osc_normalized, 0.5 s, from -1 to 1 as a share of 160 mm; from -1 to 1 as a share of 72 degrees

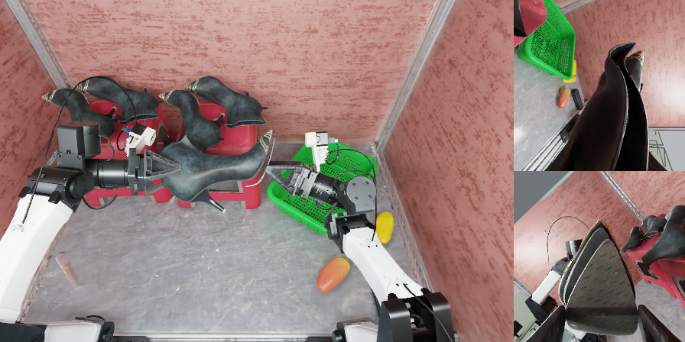R 299 -108 385, 29 93 21, 74 -7 -67, 65. L 282 103 386, 19 -95 -23, -20 -27 94, 47. Camera -121 -69 891, 63 -1 -78, 0 -100 1

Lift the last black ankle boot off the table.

[0.006, 0.065, 0.027, -0.014, -0.017, 0.053, -0.28, 0.001, 0.007, 0.000, 0.000, 0.000, 0.000, 0.97]
